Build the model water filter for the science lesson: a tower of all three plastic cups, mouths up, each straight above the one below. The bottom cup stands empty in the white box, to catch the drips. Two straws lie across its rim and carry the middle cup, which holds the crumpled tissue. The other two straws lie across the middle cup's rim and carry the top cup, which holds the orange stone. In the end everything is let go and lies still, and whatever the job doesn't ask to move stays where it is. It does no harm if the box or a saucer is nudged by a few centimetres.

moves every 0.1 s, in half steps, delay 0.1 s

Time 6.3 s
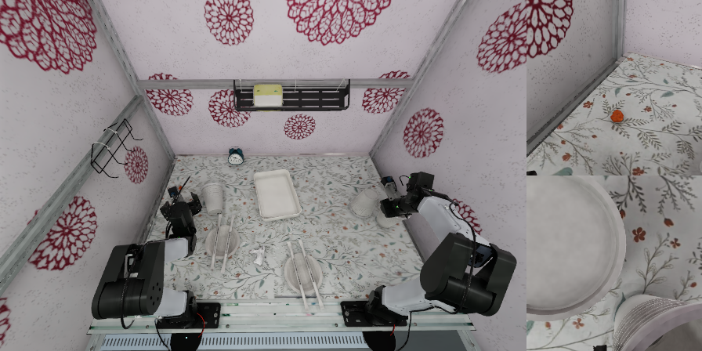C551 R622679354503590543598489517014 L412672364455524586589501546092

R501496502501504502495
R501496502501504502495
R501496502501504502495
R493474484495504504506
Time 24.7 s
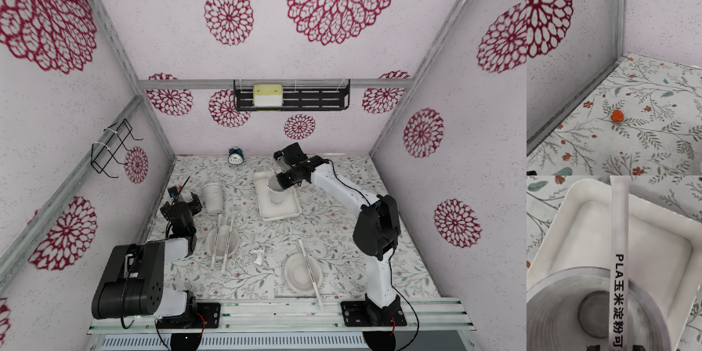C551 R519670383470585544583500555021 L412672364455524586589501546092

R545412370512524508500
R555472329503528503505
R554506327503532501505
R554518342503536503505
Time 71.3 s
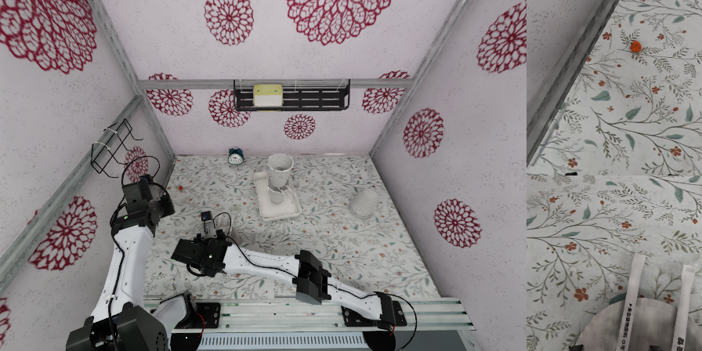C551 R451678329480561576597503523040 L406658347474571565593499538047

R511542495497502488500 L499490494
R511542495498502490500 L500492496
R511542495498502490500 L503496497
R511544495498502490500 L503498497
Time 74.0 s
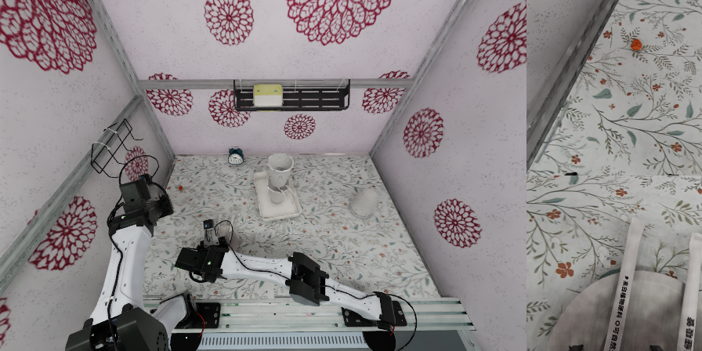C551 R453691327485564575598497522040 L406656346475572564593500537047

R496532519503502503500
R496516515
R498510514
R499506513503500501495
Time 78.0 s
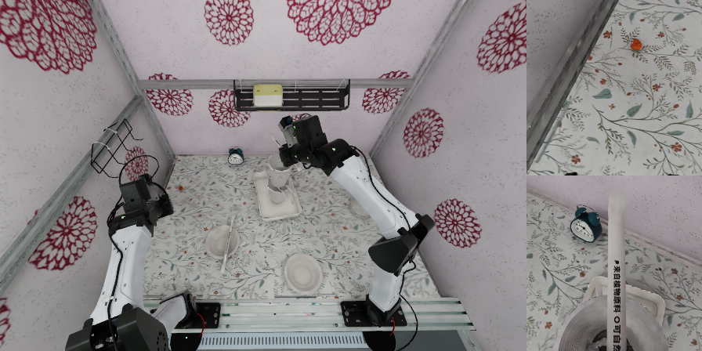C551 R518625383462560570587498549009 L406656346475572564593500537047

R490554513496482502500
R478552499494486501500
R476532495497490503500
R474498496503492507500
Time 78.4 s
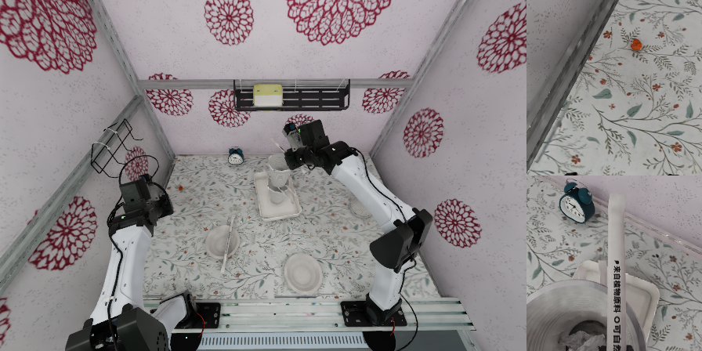C551 R521635386462566565585498552009 L406656346475572564593500537047

R477490497503492507500
R479482496506492508500
R479480498506492508500
R479480496506492508500
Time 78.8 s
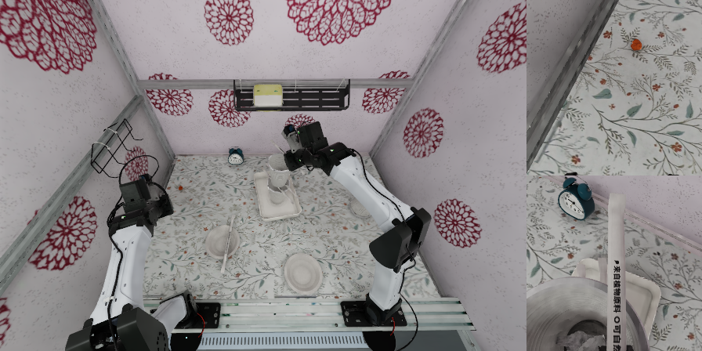C551 R521637386462566564585498552009 L406656346475572564593500537047

R481482496503492507500
R481482496503492507500
R481482496503492507500
R480482494503492507500
R480482494503492507500
R480482494503494507500
R481482496503494507500
R481482496503494507500
R481482496503494507500
R481482496503494507500
R481482496503494507500
R482482495503494507500
R483482497503494507500
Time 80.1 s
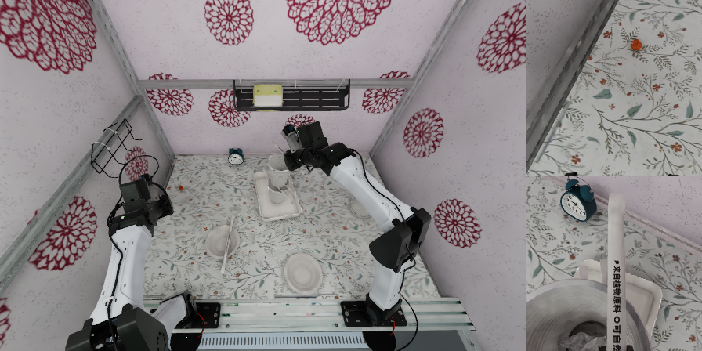C551 R520637386461566564585499553009 L406656346475572564593500537047

R488484499504496505500
R492486501504498505500
R494486501
R494486501
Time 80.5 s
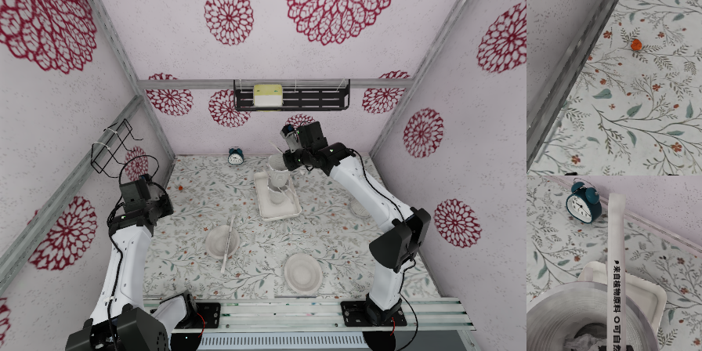C551 R519637386459565564584500555009 L406656346475572564593500537047

R496488500
R495488498
R495488498
R483488492505496506500
R472488486506494508500
R476494485504496509500
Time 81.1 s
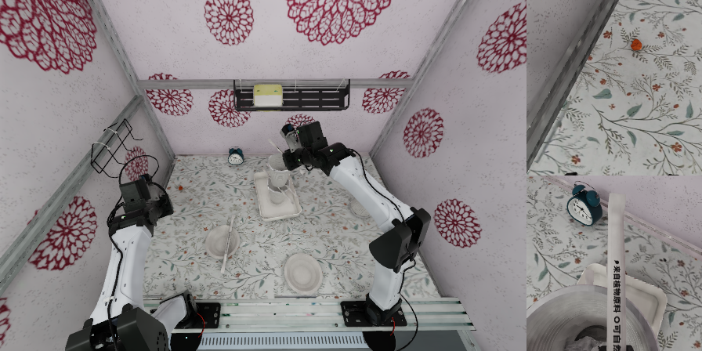C551 R518636386458564564583500555009 L406656346475572564593500537047

R485498485502496505500
R498490490502500505500
R503480492503502507500
R503478492503502507514
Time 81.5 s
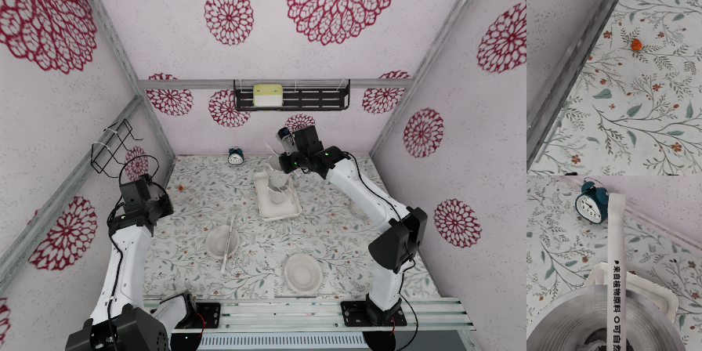C551 R515639385456564563582500557009 L406656346475572564593500537047

R503478492502500505514
R502476490502500505509
R505476491504500505500
R505476491504502505500
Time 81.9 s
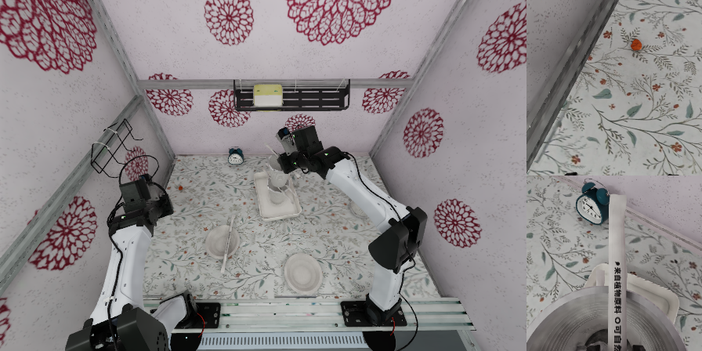C551 R515639385456564563582501557021 L406656346475572564593500537047

R505476491504502505500
R517468475496504502500
R531458458489504496500
R539402454501518502500
R544344461515530509500
R495380430516538511500
R447436396514540511500
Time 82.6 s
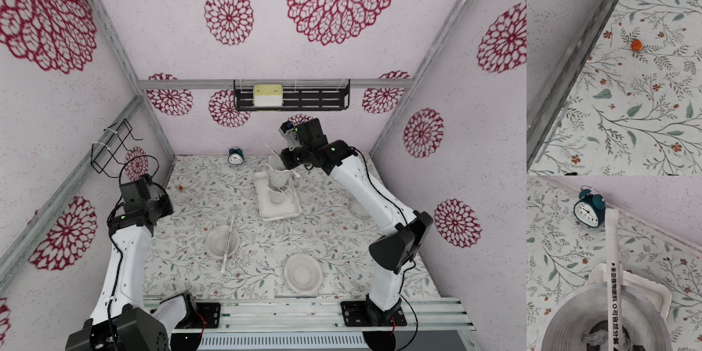C551 R517631383459565564584501553021 L406656346475572564593500537047

R419522372502540505506
R416572380497542503506
R432598407499548503505
R443604422503552503500
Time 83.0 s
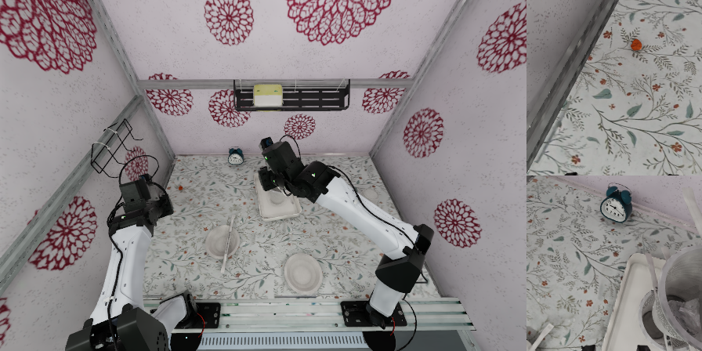C551 R499632359466563569590500544027 L406656346475572564593500537047

R449604429505552502500
R445610426504550500500
R445614421505546496505
R451614419506544493505
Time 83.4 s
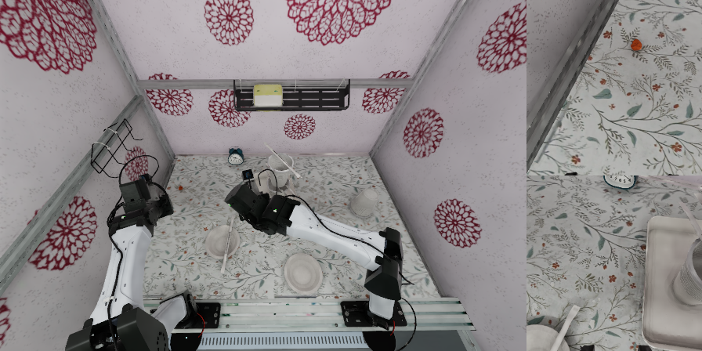C551 R487647346477564573595500530028 L406656346475572564593500537047

R456598426508542494500
R458586431510538493500
R465570446512534497500
R467564456510530498500
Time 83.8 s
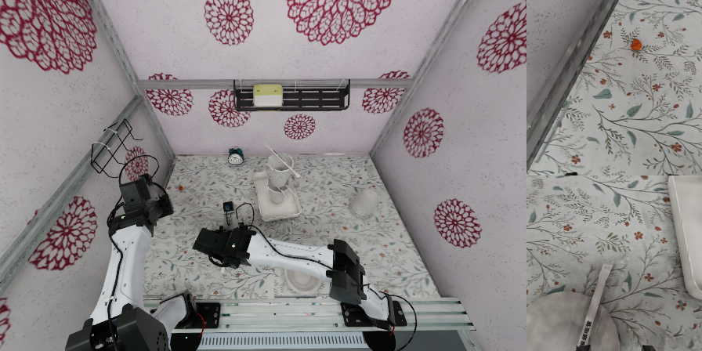C551 R473667330489565575598497517032 L406656346475572564593500537047

R477556473508524499500
R480550485507518501500
R502538499505514498500
R513526510505512496500
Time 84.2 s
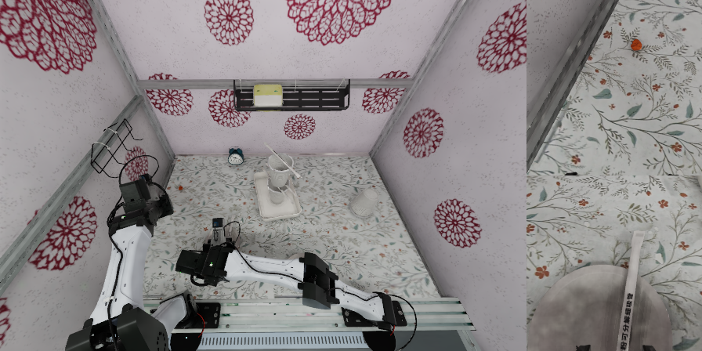C551 R462679323493565576600501509032 L406656346475572564593500537047

R518510512506508493500
R518502512506506493500
R519498509506506493500
R518498507508506492500
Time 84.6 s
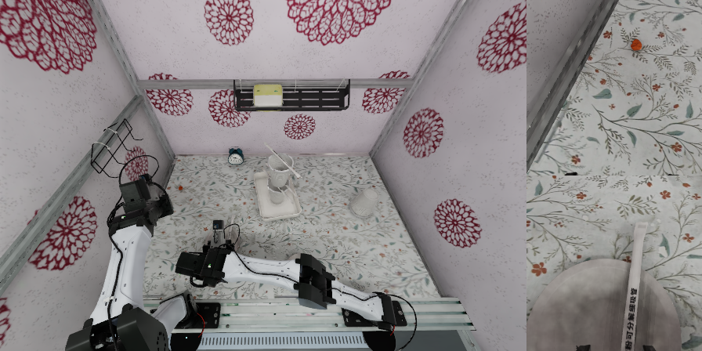C551 R461683322494565575600502507032 L406656346475572564593500537047

R518498507508506492500
R519498509508504492500
R520500511507504490500
R519500509507504490500
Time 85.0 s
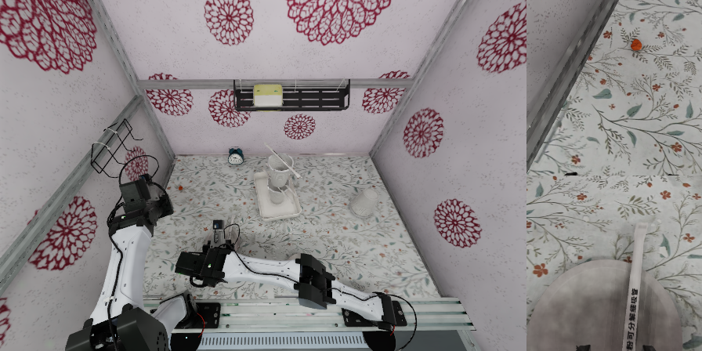C551 R461682322494565576600503506032 L406656346475572564593500537047

R519500509507504490500
R519500509507504490500
R519500509507504490500
R519500509507504490500
R519500509507504490500
R518500507507504490500
R516502506506504493500
R511502504502502495500
R508504503
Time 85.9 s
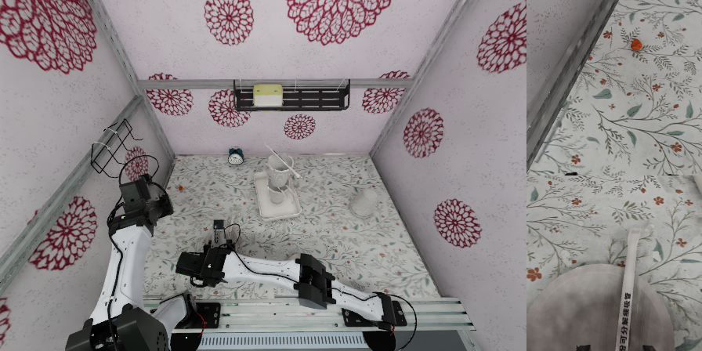C551 R462682323496563577600500505032 L406656346475572564593500537047

R507504501
R507504501
R507504501
R507504501
R506504499
R507504501
R507504501
R505504502
R502524514502504504500
R498544529503508507500
R503564536503506503500
R505566540503506503500
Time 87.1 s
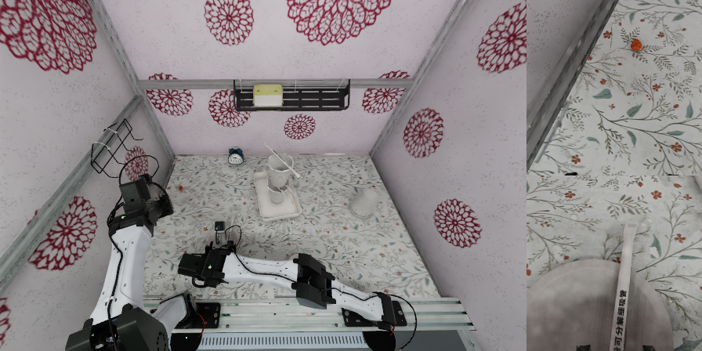C551 R463686324497563577600499504032 L406656346475572564593500537047

R507562530500504500500
R502550519498500501500
R496528511
R494514507
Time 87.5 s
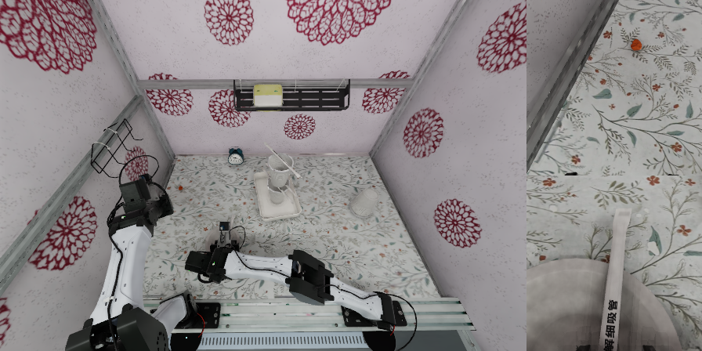C551 R465695328500563577600498501032 L406656346475572564593500537047

R492504506499498503495
R495504504498498501495
R497504503498498501492
R498504505498500501492
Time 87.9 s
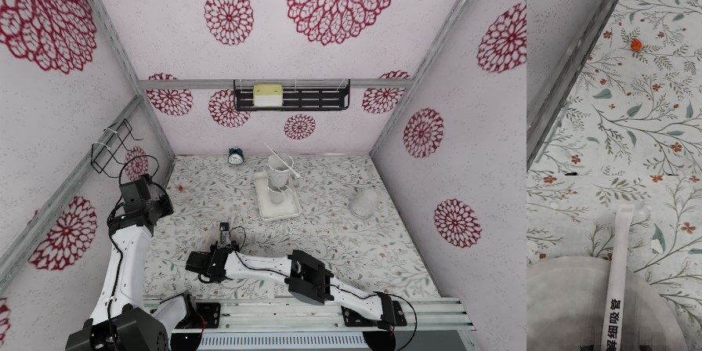C551 R465696328499563578600499502028 L406656346475572564593500537047

R498504505498500501492
R498504505497498499492
R498504505497498499492
R497504503497500499493
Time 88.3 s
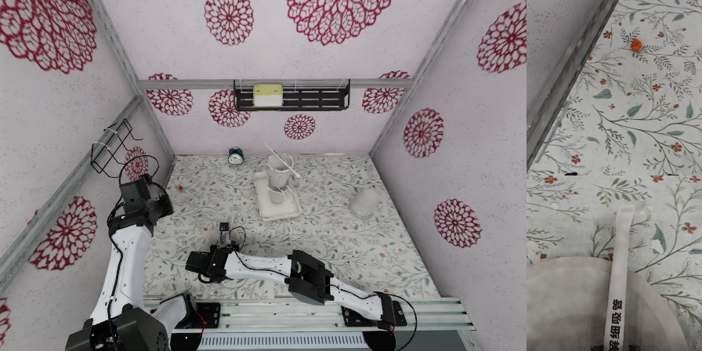C551 R465696328499563578600499502016 L406656346475572564593500537047

R498504505497500499494
R498504505498500501495
R500502504498500501495
R502504504497500499495
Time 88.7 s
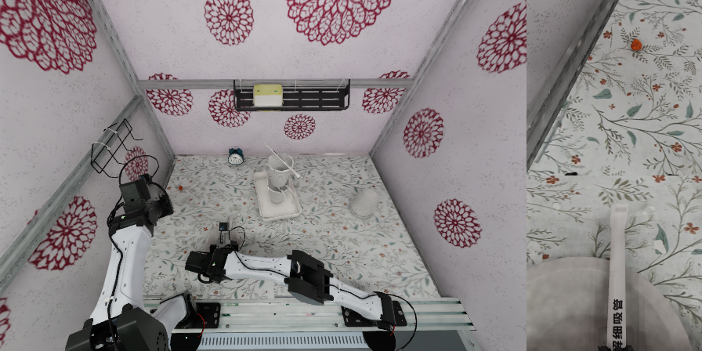C551 R464696328499563578600499502009 L406656346475572564593500537047

R502504504497500499495
R507474501497498497506
R513446499496496495500
R514406502497490499500
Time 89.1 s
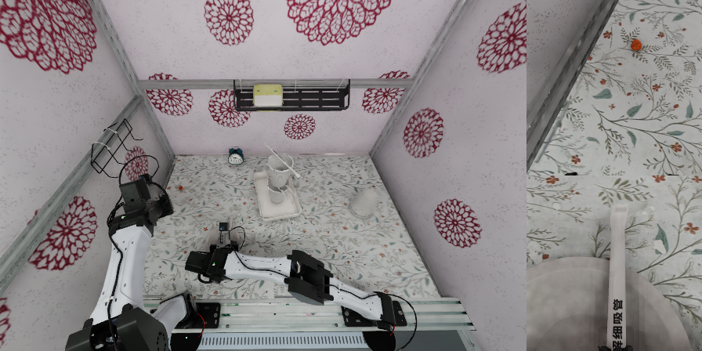C551 R464696328499563578600499502009 L406656346475572564593500537047

R514366507497482503500
R531328534498474510500
R545310561498470514500
R560318581498466514500
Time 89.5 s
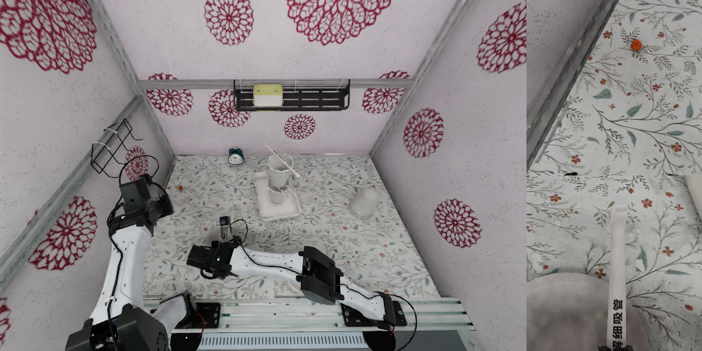C551 R468686328498564577600494508009 L406656346475572564593500537047

R560334589499460512500
R558354581499454507500
R552360573498450505500
R550354568499448507500
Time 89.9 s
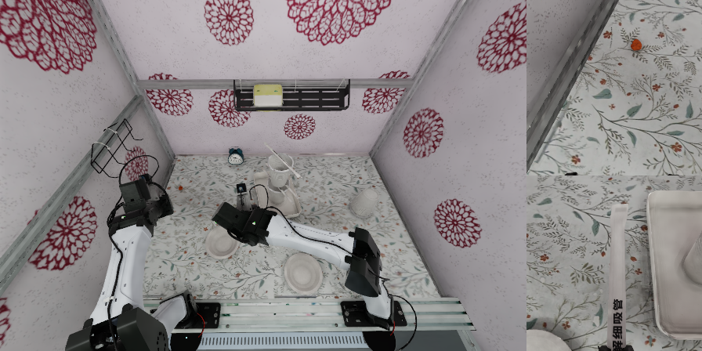C551 R483659345486565575598498521009 L406656346475572564593500537047

R552346567501446506500
R553340570505446511500
R556334571506444513500
R558350575511448515500
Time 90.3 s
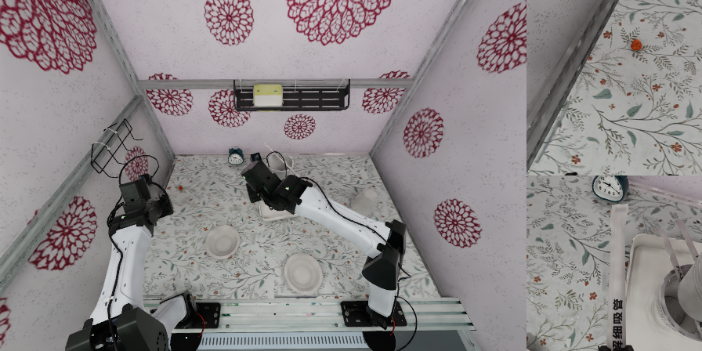C551 R493643359475566571594499535009 L406656346475572564593500537047

R553368579515450515500
R545432572513458510500
R535484568509466505500
R510536542502472499500
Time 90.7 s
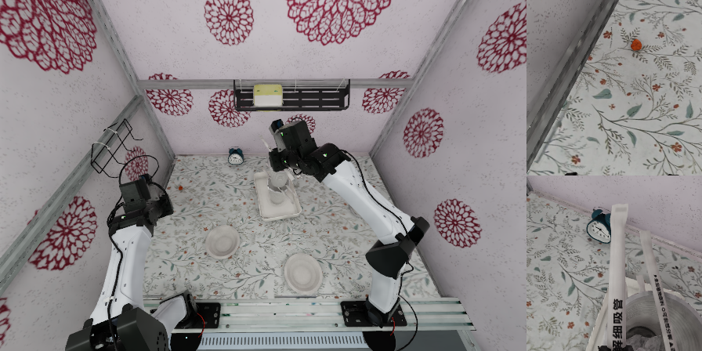C551 R509624377461560570588501548009 L406656346475572564593500537047

R490558522498478496500
R477554503497482497500
R476534500500486500500
R477504502505488506500
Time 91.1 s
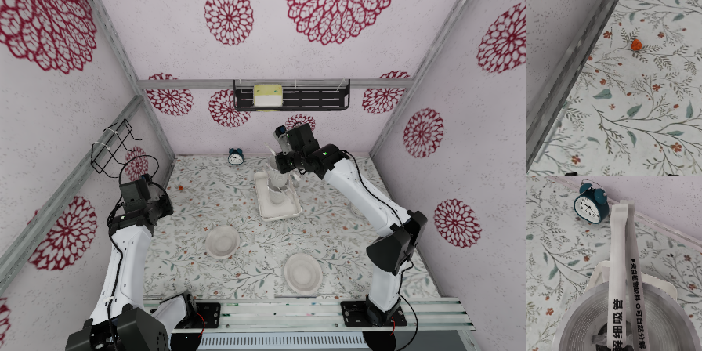C551 R513635381462566564586499552009 L406656346475572564593500537047

R477490502506490508500
R477478502509490509500
R477476502509490509500
R477476502509490509500
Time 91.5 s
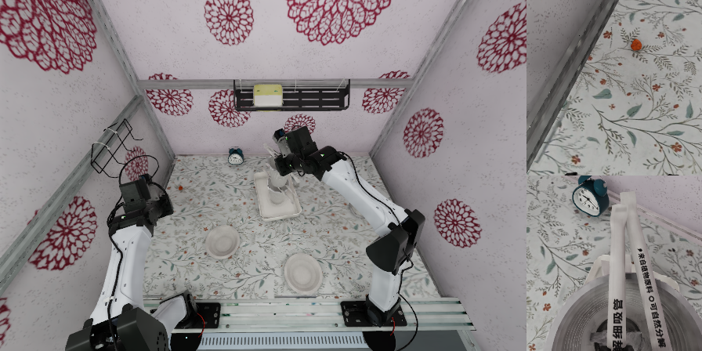C551 R513638381463568564585498552009 L406656346475572564593500537047

R476476500507490510500
R476476500507488510500
R476476500507488510500
R476476500507490510500
R477476502509490509500
R477476502507490510500
R476476500507490510500
R476476500507490510500
R477476502507490510500
R477476502507490510500
R477476502507490510500
R477476502507490510500
R477476502507490510500
R478478501509492509500
R484480503508494508500
R489484500504496505500
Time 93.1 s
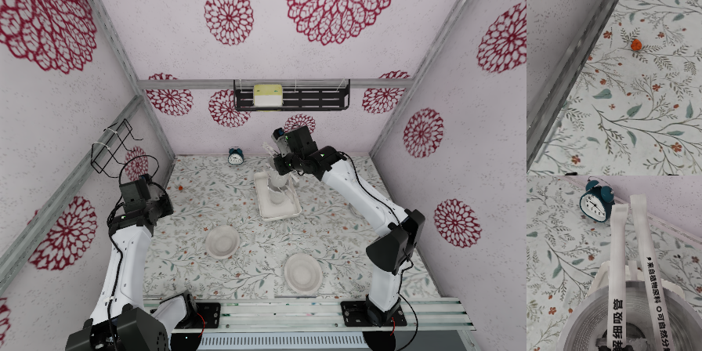C551 R511637381459565564584500554009 L406656346475572564593500537047

R495490498
R497492497
R497492497
R497492497
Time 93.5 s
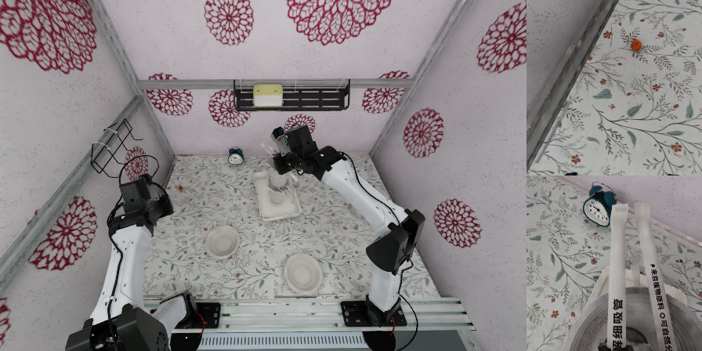C551 R511636381458565564583500555009 L406656346475572565593500537047

R497492499505498502500
R496490500508498503500
R497498499506498504500
R502506495
R503498492
R505484491
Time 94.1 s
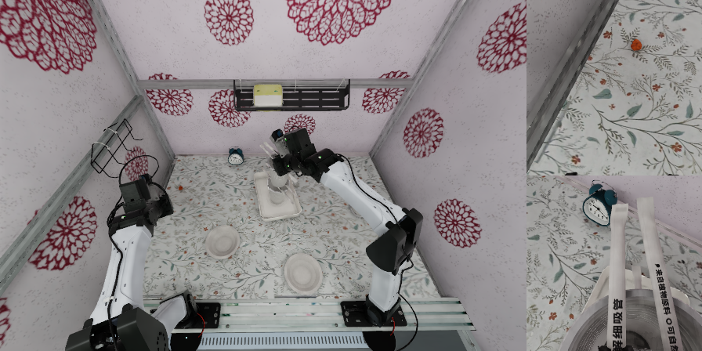C551 R510639382457564564583500556009 L406656346475572565593500537047

R508484488503498501514
R508484488502498499514
R508482488502498499509
R508482488
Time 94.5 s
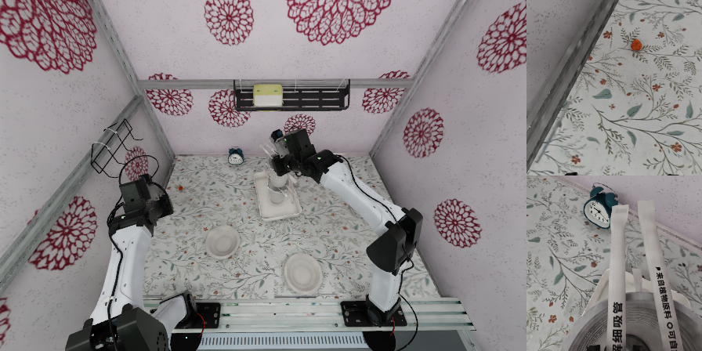C551 R510639383457563564583500556021 L406656346475572565593500537047

R508482488
R508482488
R520474471495500498500 L502516505491492495500
R532466455488500492500 L504530509484484489500
R543408454497508499500 L506554524470478483500
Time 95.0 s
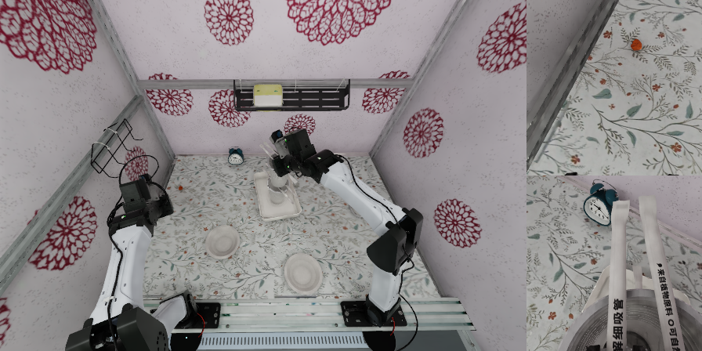C551 R510639381458565563583499556022 L406657346475573564592499538047

R549354463510514509500 L506574532459474477500
R592384457510524509511 L503590551449472474500
R638440445502536505511 L502600563442468473500
R672502439491544500516 L497594578441470476500
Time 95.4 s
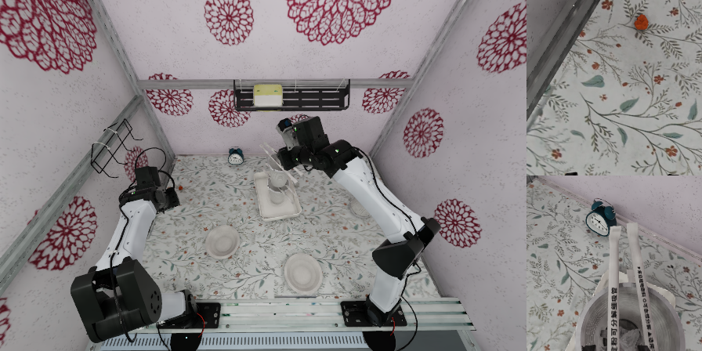C551 R514624377457562566583499555026 L406665353478584550589497546047

R683526449490550498511 L493586582445472479500
R674536458493548499516 L489568579452478482500
R667540456494546501511 L491556574460482483500
R663540458496546502515 L490544566468488488500
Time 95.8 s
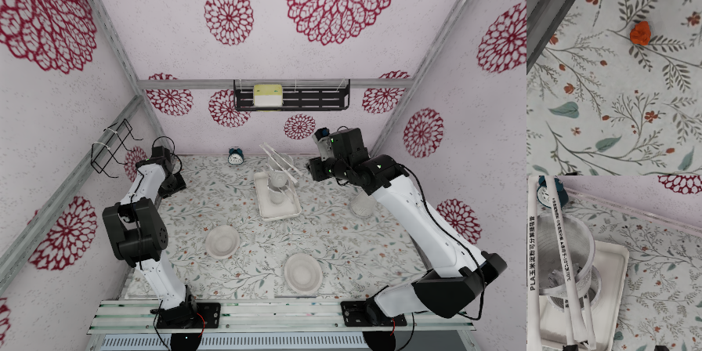C551 R545626365474566571594500535049 L403678376484595526582498557047

R658538460501544502510 L489542560474490490500
R649546462503540501515 L489542549482494493500
R644554464503536501510 L487544545487496495500
R640562466503534501514 L491546515487496495500
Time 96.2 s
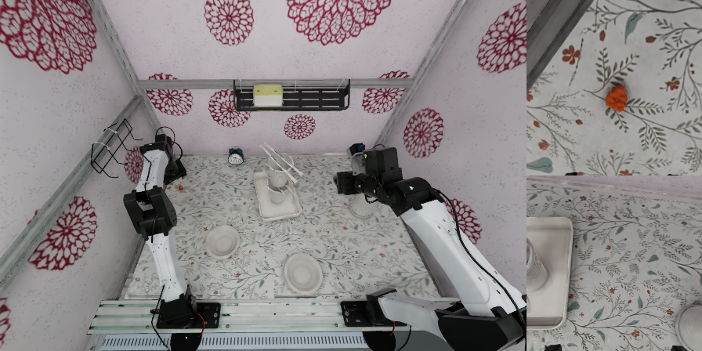C551 R571634356490568573599500513068 L398681393485596523579498561047

R637566468503532501509 L496546495485498496500
R625564475504530500512 L505542478482498495500
R617558483506528499508 L504534481485498496500
R597560501505522498509 L503534483487498495500
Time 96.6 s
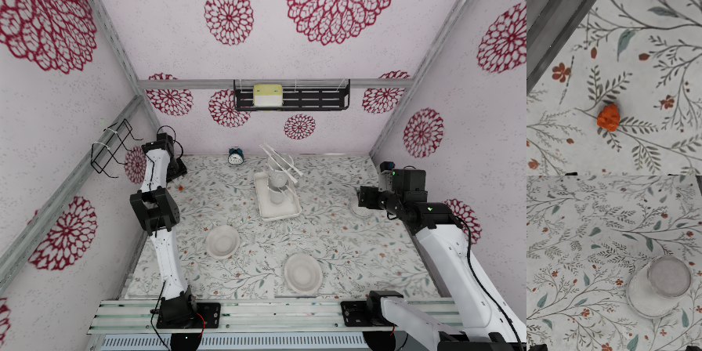C551 R592645350505570572600500493082 L397682396485596523579498561047

R583566514504518498505 L503532483488498497500
R552562527502510499500 L503532483488498497500
R533558536500504500500 L503534483488498497500
R517544534 L505532482488498497500
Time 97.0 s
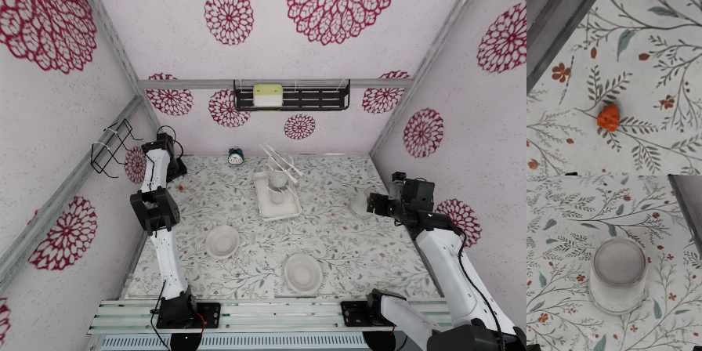C551 R607657349514571569598500480090 L397683396485596523579498561047

R513530525501502502500 L505532482488498497500
R509516516 L503534483488498497500
R508508512 L503534481488498497500
R507506506 L503534483488498497500
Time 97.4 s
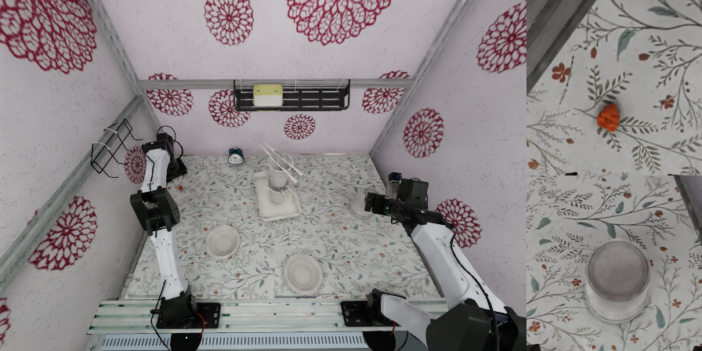C551 R608662352514572568598500481090 L397683396485596523579498561047

R506506504 L505532482488498497500
R506506504 L503530483488498497500
R506508504 L503530483488498497500
R506508504 L503530483488498497500
R506508504 L503530483488498497500
R505508502 L503530483488498497500
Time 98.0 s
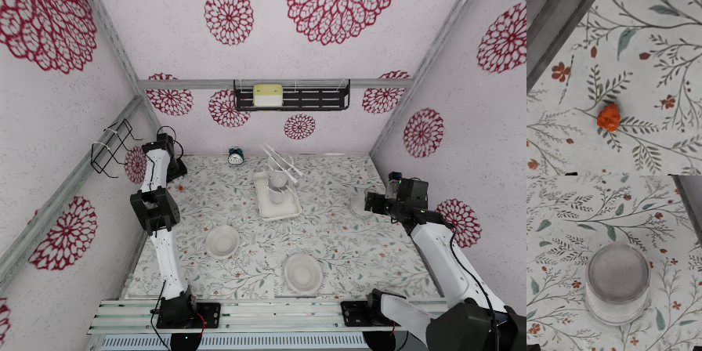C551 R608661353514571569598500481090 L397683396485596522579498561047

R505508502 L504528485489498496500
R505508502 L501522488492500497500
R504508500 L501510493
R504508500 L501504493
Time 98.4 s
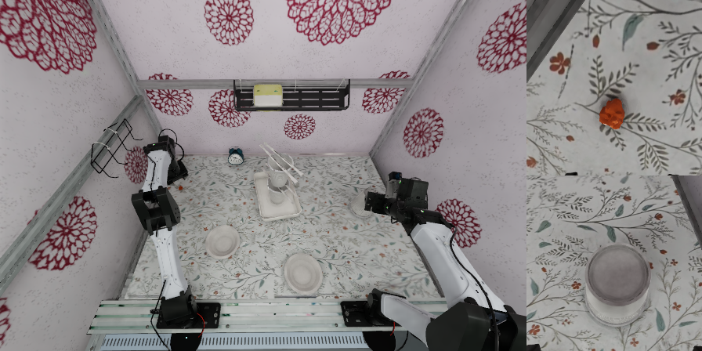C551 R608662353514571569598500481090 L398686394486597518579500561047

R504508500 L502506495
R504508500 L502506495
R504508500 L502504495
R504508500 L502504495
R502506499 L502504495
L502504495
